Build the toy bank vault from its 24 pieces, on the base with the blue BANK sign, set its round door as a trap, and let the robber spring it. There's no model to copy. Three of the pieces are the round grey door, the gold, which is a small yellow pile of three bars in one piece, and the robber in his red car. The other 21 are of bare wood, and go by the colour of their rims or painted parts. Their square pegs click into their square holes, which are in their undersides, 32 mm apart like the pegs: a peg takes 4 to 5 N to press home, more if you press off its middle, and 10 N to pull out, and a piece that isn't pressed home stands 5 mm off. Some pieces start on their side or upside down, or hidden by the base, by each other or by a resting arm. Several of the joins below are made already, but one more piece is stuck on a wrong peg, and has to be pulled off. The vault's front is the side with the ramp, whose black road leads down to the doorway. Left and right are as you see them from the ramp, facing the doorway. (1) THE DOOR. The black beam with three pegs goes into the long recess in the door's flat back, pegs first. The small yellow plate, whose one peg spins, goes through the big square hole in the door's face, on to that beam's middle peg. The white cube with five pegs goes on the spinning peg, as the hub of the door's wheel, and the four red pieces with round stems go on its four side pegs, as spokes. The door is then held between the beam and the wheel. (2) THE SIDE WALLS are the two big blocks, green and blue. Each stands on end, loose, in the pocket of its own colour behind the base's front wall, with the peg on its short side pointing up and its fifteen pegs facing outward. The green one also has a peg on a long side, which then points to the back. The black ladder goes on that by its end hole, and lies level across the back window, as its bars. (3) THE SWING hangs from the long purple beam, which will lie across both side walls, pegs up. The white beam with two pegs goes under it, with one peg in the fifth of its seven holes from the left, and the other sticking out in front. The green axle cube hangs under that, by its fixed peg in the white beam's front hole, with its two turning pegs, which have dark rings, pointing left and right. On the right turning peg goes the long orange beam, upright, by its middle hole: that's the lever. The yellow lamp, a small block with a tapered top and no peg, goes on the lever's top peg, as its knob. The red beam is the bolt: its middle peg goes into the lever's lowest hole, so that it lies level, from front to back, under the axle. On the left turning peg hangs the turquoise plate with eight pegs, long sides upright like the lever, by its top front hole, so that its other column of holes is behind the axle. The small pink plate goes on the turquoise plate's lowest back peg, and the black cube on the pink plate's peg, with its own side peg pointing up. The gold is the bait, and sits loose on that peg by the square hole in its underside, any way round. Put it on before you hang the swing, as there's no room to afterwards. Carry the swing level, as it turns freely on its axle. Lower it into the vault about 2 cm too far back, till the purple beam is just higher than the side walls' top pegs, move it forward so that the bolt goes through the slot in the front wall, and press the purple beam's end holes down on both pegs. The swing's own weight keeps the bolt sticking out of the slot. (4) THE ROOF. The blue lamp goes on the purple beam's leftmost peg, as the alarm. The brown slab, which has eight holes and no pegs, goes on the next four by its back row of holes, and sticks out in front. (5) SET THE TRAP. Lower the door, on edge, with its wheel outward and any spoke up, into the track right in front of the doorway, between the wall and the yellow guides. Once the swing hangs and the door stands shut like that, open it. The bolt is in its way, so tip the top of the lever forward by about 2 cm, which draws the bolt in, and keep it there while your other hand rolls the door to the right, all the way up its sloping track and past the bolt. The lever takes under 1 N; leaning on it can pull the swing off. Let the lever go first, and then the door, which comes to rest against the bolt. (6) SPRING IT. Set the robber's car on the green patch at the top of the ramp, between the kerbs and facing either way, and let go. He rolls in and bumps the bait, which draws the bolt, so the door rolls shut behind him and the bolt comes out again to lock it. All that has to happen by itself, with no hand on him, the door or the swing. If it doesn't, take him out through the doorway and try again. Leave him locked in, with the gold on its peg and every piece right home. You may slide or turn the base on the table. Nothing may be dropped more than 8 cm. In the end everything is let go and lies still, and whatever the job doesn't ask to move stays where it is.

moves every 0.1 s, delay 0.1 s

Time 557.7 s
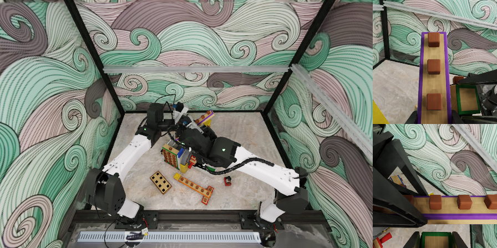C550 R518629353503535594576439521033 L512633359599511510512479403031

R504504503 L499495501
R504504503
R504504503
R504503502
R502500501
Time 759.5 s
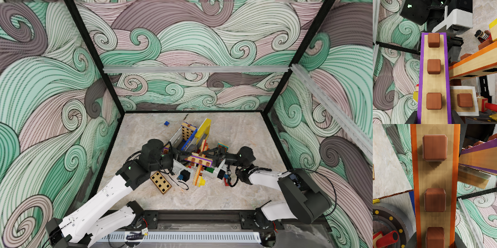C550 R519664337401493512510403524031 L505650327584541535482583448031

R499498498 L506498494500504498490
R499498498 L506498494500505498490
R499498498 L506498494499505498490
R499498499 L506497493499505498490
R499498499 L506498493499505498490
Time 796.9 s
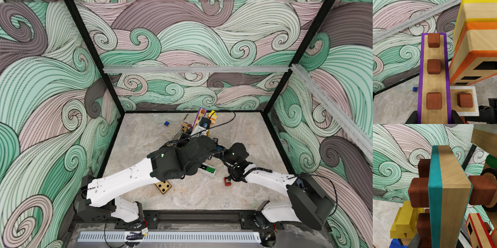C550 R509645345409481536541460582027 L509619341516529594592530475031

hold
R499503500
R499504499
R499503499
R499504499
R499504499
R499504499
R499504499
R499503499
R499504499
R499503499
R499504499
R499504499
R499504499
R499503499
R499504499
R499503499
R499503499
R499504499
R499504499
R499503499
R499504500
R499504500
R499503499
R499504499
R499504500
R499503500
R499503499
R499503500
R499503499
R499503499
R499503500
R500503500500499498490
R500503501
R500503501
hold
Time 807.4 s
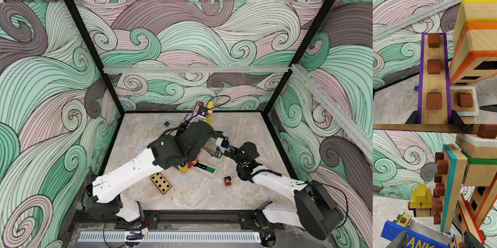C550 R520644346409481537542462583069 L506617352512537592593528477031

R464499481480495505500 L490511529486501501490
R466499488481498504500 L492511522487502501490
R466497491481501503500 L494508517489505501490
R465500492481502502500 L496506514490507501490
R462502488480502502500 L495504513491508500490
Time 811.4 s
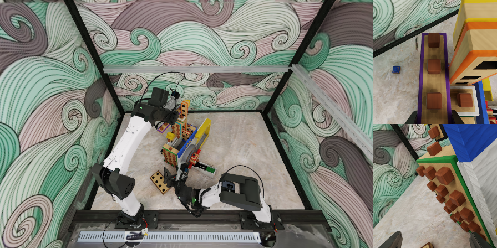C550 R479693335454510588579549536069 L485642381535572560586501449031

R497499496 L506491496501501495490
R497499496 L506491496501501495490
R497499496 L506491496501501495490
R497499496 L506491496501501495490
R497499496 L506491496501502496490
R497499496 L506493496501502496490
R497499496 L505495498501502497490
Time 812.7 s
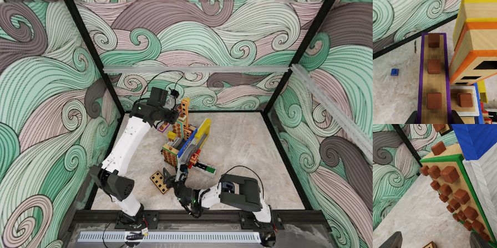C550 R478693334454509588579550536069 L486639380538570561586498449031

L503500499
L503500499
L503500499
L503500499
L503500499
L503500499
L502500499
hold
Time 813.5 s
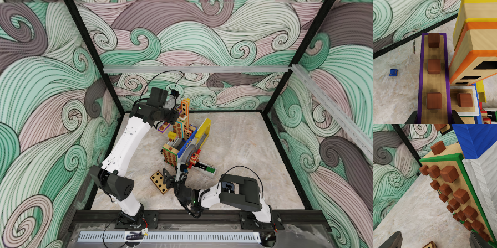C550 R478693334454509588579550536069 L486639380539569561586498449031

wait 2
L502505499
L504510498
L505514498
L505514499
L504515501
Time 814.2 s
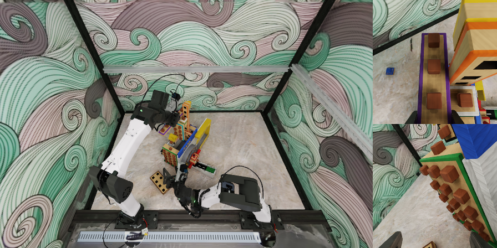C550 R478693334454509588579550536069 L488644379539570559585497447031

L503517501
L503519501
L503520502
L503518504501499501490
L502516506500499501490
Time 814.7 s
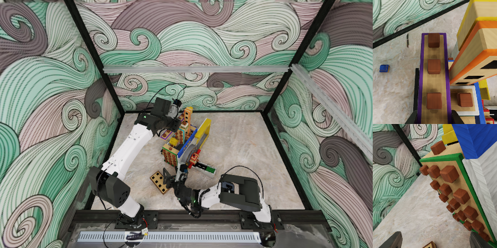C550 R478693334454509588579550536069 L489653378539571559585497447031

L502514506
L502517506499499502490
L502521505498499502490
L501522505497499503490
L502525505497499503490
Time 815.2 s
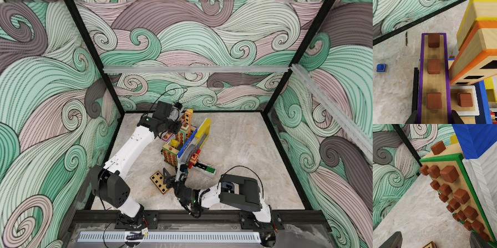C550 R478693334454509588579550536069 L489657379539571559585497447031

L502527505496499503490
L503528504496499503490
L504527504497499503490
L505526503497499502490
L505524503497499502490
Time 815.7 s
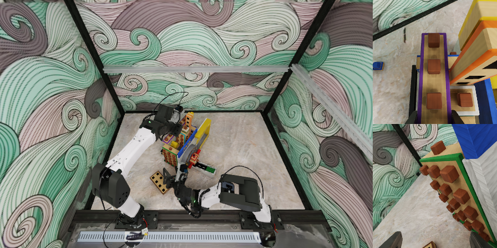C550 R478693334454509588579550536069 L490662379539571558585497447031

L503521503497499502490
L503519504498499502490
L504520503498499502490
L504521503497499502490
L503518503497499502490
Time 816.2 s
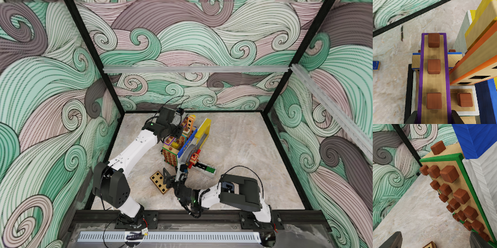C550 R478693334454509588579550536070 L491666378539571558585497447031

L501515503497499502490
L501514503497499502490
L501514503497499502490
L501514503497499503490
L501514503497499503490
L501514503497499502490
L500514503497499502490
L500514503497499502490
L500514503497499502490
L500514503497499502490
L500514503497499502490
L500513503497499502490
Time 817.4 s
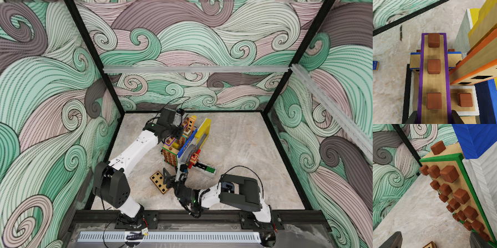C550 R478693334454509588579550536070 L492667378539571558585497447031

L500513502497499502490
L500512502497499502490
L500512502497499502490
L500512502497499502490
L500512502497499503490
L500512502497499503490
L500510502498499502490
L500507501
L500506501
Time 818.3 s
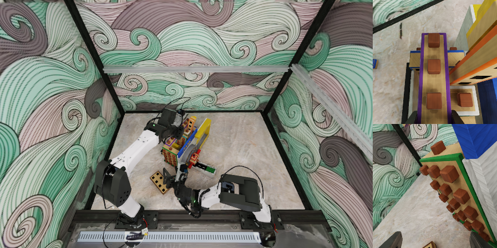C550 R478693334454509588579550536070 L492668379538572558585497448031

L500505501
L500505501
L500505501
L500505501
L500505501
L500505500
L500504500
L500503500
L500502500
L500502500
L500502500
L500502500
L500502500
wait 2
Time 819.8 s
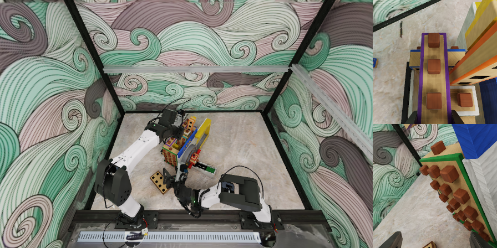C550 R478693334454509588579550536070 L492670379537573557585497448031

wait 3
L501502499
L502504498
L503506498
L503507498
L503506498
L503506499501500500490
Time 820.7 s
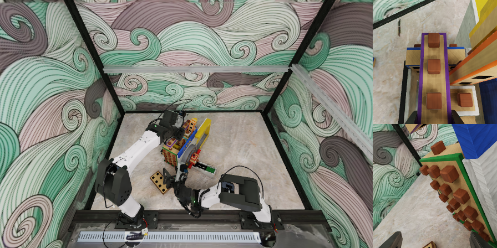C550 R478693334454509588579550536070 L492671379537573557585498448031

L502504499
L501502500
hold
hold
hold
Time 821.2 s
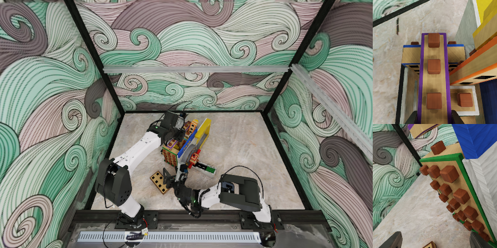C550 R478693334454509588579550536070 L493673378537574557585498448031

L500498501
L500498501
L500498500
L500498500
L500498500
L500498500
L500498500
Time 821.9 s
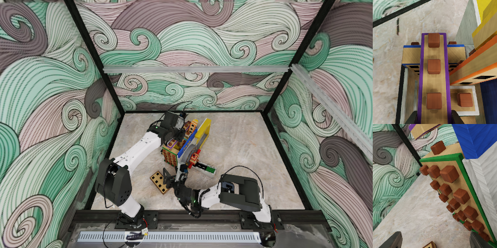C550 R478693334454509588579550536070 L493673378537573557585498448031

L500498500
L500498500
L500498500
L500498500
L500498500
L500498500
L500499500
L500500500
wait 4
L500501499500499500490
L500502499
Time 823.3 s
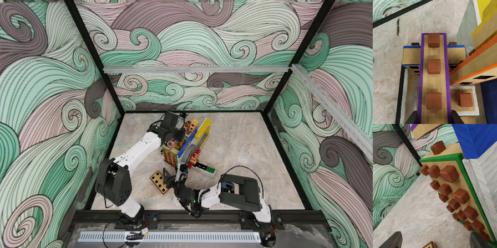C550 R478693334454509588579550536070 L493674379537573557585498448031

hold
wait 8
L499500499
L499501499
hold
hold
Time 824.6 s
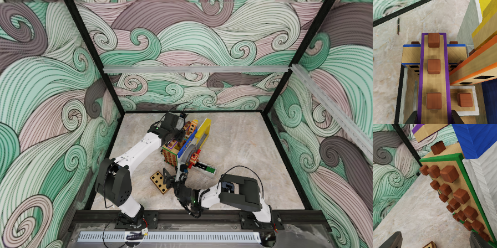C550 R478693334454509588579550536070 L493674378536573558586498449031

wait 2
L499501500
L499502500
L499503500
L499504500
L498506499499500501490
L498506499498500501490
L498507498
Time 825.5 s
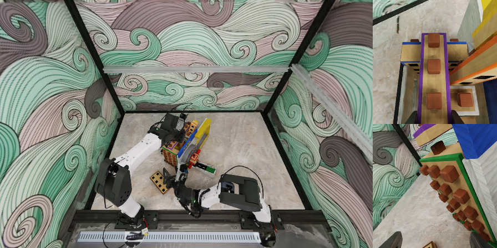C550 R478693334454509588579550536070 L493675378536573558586498449031

L497509497497500502490
L496512496496500502490
L496513495495500503490
L495516494494500503490
L495518493493500504490
L495518493493500504490
L494518493493500504490
L496513495495500503490
L497509497497500502490
L498505499498500501490
L499501501500500500490
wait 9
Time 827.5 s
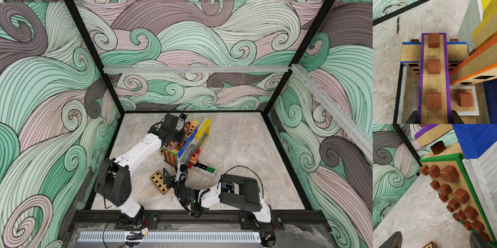C550 R478693334454509588579550536070 L493676378536573558586498449031

hold
L499501500
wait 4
L500501499
L499502499
L499502499
L499502499
L499501498
L499501498
L499501498
L499501498
L499501498
L499501498
L499501498
L499501498
L499501499
hold
hold
L499502499500501500490
L499502499501500500490
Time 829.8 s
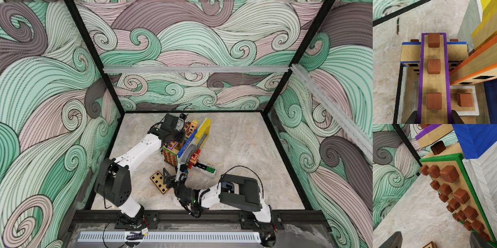C550 R478693334454509588579550536070 L493676378537572558586498448031

L499502499
hold
hold
hold
L500502501501500499490
L500503501
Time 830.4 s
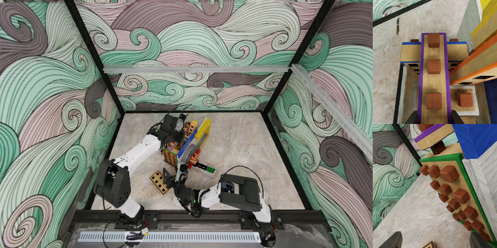C550 R478693334454509588579550536070 L493676378537572559585498448031

L500503501502500499490
L500503501
L499506499
L499509498498500500490
L498513496497500501490
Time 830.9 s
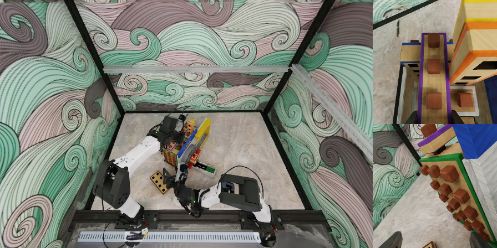C550 R478693334454509588579550536070 L493677378539570561585498448031

L497516495495499502490
L497519494494500503490
L496523493493500503490
L496526492492500504490
L495530491491500504490
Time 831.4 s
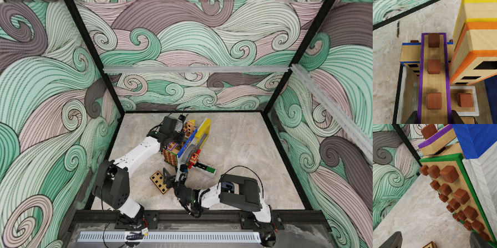C550 R478693334454509588579550536070 L493677378539569561585498448031

L495529491491500504490
L495529491491499504490
L496522493493499503490
L498515495495500502490
L499509498497500501490
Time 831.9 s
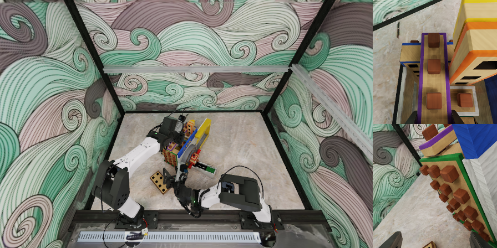C550 R478693334454509588579550536070 L493677378539568561585498448031

L500503500499500500490
L500503500
L500503500
L500504500
L500504500
L500504500
L500504500
L500504500
L500504500
L500504500
L500504500
L500504500
L500504500
L500504500
L498511496496500502490
L496519492493500504490
L494526489491500505490
L492533485488500506490
L491540482486500507490
L489547478484500509490
L486554474481500510490
L484561470478500512490
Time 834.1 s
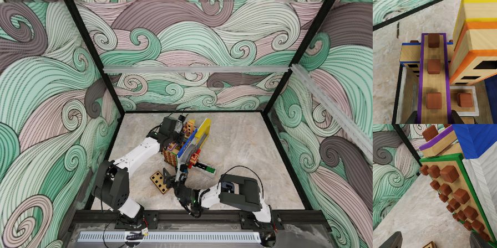C550 R478693334454509588579550536070 L493677378540568562585498448031

L484558470478500512490
L485556471479500512490
L490541479485500509490
L494527487490500505490
L498513495496500503490
L501500501501500500490
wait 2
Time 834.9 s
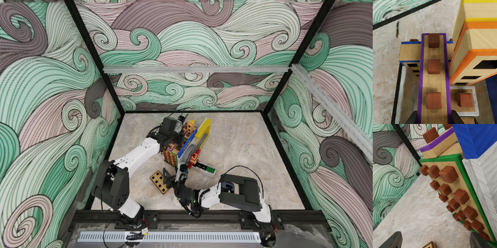C550 R478693334454509588579550536070 L493678378540568562585497447031

L500502499
L500502499
L500502499
L500502499
L500502499
L500502499
L500502499
L500502499
L499502500
L499502500
L498502500
L497510496496499502490
L495518492493499504490
L493525488491500505490
L490532484488500507490
L489539481485500508490
L488547476483500509490
L486554472480500511490
L484561469477500512490
L484560470478500512490
L484558471478500511490
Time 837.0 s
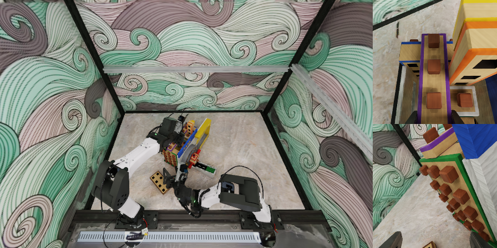C550 R478693334454509588579550536070 L493678378540568562585497447031

L489543479484500508490
L494528487490500505490
L498513494496500502490
L502499501501500499490
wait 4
L500502500
L500502500
L500502500
L499502500
L500502500
L500502500
L500502500
L500502500
L499502500
L497510496496500502490
L495518491493500503490
L494526487490500505490
L492534483487500506490
L490541479485500508490
L487548476482500509490
L485556472479500511490
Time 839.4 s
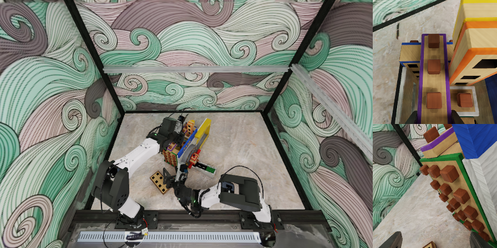C550 R478693334454509588579550536070 L493678378541567562585497447031

L483563468476500512490
L484561468477500512490
L484560468477500512490
L489544477483500509490
L493528486489500506490
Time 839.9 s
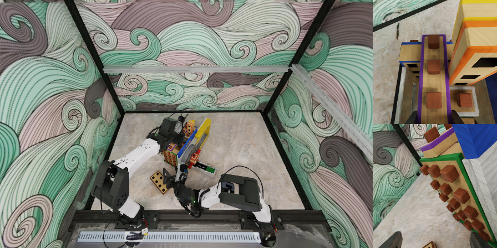C550 R478693334454509588579550536070 L493678378541567563585497447031

L497513494495500502490
L501498501500500499490
hold
hold
hold
hold
L501500500500500500523
L501500500500500500523
L501500500500500500520
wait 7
R496501493500498498527 L497494497
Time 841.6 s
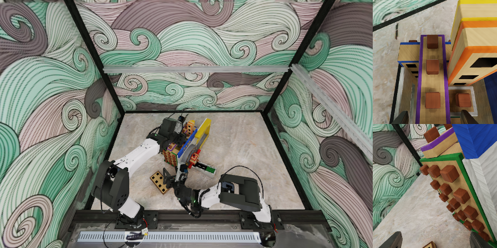C550 R478693334454509588579550536070 L493678378541567562585497447052

R491502487499496496527 L496488494
R485503476499493493515 L493479488
R480503468499491490500 L490468484
R478502462499490488500 L488456481
R478501459499489487500 L487449481503500498500
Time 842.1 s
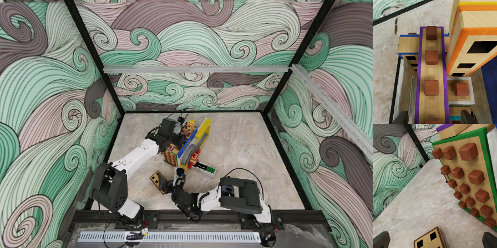C550 R473695326448514584580544541096 L491675374540569560585497447052

R484499466500491489500 L488456485503500498500
R489499466500490487500 L484461487
R492498464500488485500 L480465488501498499500
R493494471500490488500 L482470491
R498495472501490487500 L478471496502497499500
